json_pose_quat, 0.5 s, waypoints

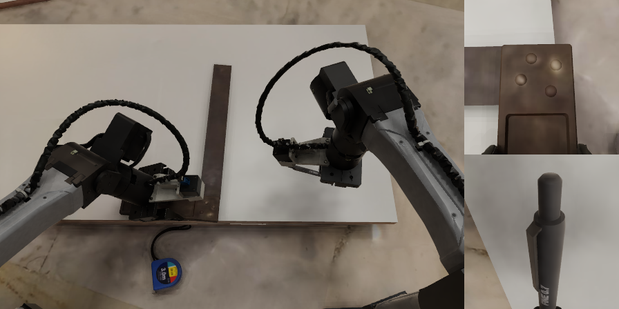R 268 -229 150, -6 -3 -100, 98 -21 -6, 8. L 233 64 105, -10 -57 -82, -99 10 4, 50. Camera 53 -41 792, 38 0 -92, -3 -100 -1
{"right": {"position": [0.268, -0.229, 0.150], "rotation": [0.009, -0.776, -0.630, 0.033], "gripper": 0.008}, "left": {"position": [0.233, 0.064, 0.105], "rotation": [0.239, 0.643, -0.703, 0.187], "gripper": 0.050}}

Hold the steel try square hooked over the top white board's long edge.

{"right": {"position": [0.239, -0.233, 0.161], "rotation": [0.112, -0.789, -0.604, -0.009], "gripper": 0.000}, "left": {"position": [0.212, -0.012, 0.128], "rotation": [0.220, 0.643, -0.693, 0.239], "gripper": 0.008}}
